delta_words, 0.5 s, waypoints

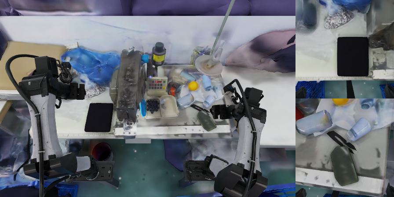R 351 737 391, -11 82 56, 99 4 15, 92. L -329 616 409, 0 88 48, 100 0 0, 92. Camera 930, -1 85 52, 100 1 0

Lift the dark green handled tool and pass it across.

R left 7 down 135 near 22 tipaway 13 ccw 15 tipleft 2
